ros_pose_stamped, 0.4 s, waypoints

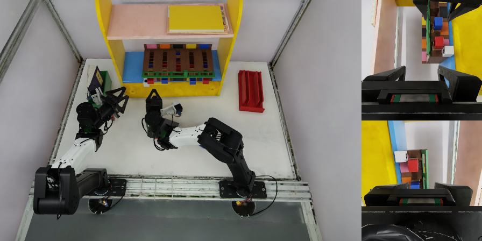R 352 87 212, 100 7 2, -2 -5 100, 45. L 330 205 246, 82 -57 -1, -1 0 -100, 55. Camera -198 -24 969, 49 -1 -87, 1 -100 1
right_pose: {position: {x: 0.3520, y: 0.0865, z: 0.2117}, orientation: {x: 0.490, y: 0.499, z: 0.534, w: 0.475}}
right_gripper: {position: 0.0452}
left_pose: {position: {x: 0.3299, y: 0.2051, z: 0.2458}, orientation: {x: -0.330, y: 0.628, z: -0.625, w: 0.327}}
left_gripper: {position: 0.0554}

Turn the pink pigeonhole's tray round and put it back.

right_pose: {position: {x: 0.3801, y: 0.1034, z: 0.1911}, orientation: {x: 0.492, y: 0.508, z: 0.508, w: 0.491}}
right_gripper: {position: 0.0458}
left_pose: {position: {x: 0.3097, y: 0.2323, z: 0.2481}, orientation: {x: -0.290, y: 0.647, z: -0.643, w: 0.291}}
left_gripper: {position: 0.0563}
